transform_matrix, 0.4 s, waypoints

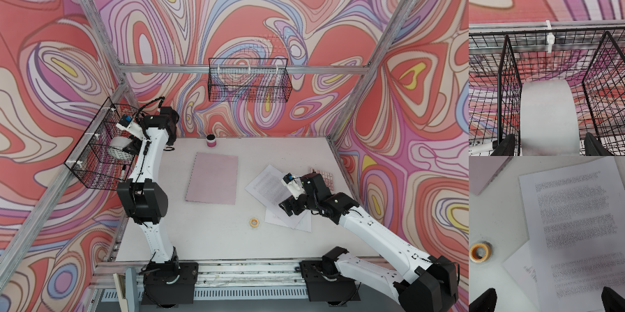R 240 -167 146, 48 33 -82, 56 -83 0, 88. L 385 459 338, 10 94 -34, 100 -10 1, 58. Camera -115 72 873, 63 -2 -78, -2 -100 1
right matrix: 0.675 0.565 0.475 0.240 0.460 -0.825 0.328 -0.167 0.577 -0.002 -0.817 0.146; gripper: 0.088
left matrix: 0.019 0.995 0.095 0.385 0.337 -0.096 0.937 0.459 0.941 0.014 -0.337 0.338; gripper: 0.058

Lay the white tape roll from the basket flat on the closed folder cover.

right matrix: 0.673 0.568 0.474 0.241 0.464 -0.823 0.327 -0.167 0.576 0.000 -0.818 0.146
left matrix: 0.030 0.996 0.088 0.393 0.325 -0.093 0.941 0.469 0.945 0.000 -0.327 0.334
